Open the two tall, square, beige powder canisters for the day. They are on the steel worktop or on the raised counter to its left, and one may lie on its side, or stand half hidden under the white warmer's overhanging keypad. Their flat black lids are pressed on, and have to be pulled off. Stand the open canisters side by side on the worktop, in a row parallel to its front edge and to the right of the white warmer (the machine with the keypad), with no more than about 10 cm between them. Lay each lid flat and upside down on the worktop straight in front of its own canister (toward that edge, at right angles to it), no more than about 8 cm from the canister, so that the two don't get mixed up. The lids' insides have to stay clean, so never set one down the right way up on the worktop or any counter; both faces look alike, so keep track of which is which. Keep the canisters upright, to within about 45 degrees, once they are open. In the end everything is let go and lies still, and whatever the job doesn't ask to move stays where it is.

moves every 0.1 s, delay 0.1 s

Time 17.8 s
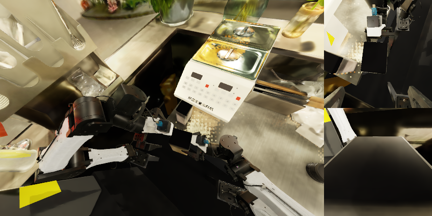C562 R505640269407524529532508595075 L486602272560579490475506403095

R485445505519495512490
R485445505519495513490
R484446505519494512490
R487447505519495512490
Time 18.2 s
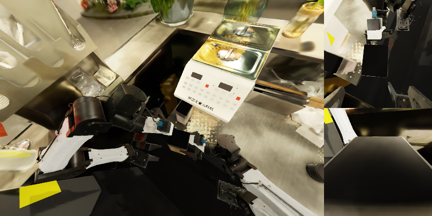C562 R503640269407523527530507595075 L486602272560579490475506403095

R490446504519496512490
R491446504519496512490
R491447503519496512490
R492448503518496511490
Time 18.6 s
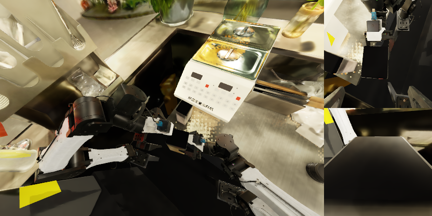C562 R502640270406522527529507595075 L486602272560579490475506403095

R492448503518496511490
R493451502517496511490
R495459500515497510490
R497471498512497507490
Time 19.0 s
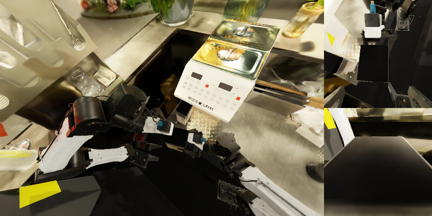C562 R500633271405516527527501596075 L486602272560579490475506403095

R499481498509499505490
R500487500506500503490
R500492501504501502490
R501497502
